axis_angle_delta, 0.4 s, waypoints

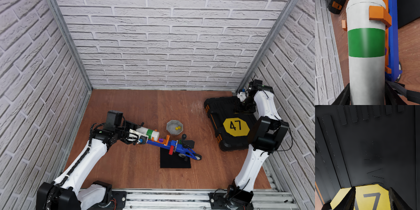R 456 -443 125, 20 -2 -98, -8 -100 0, 50. L 288 159 172, 48 -56 -68, -69 23 -68, 47. Camera -115 66 891, 63 -1 -78, 1 -100 2

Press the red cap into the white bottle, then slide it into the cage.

right rotation: -0.70 0.69 -0.18 0.1; gripper: 5.0
left position: 0.3 -0.1 0.2; rotation: 0.46 -0.06 0.88 3.2; gripper: 0.3
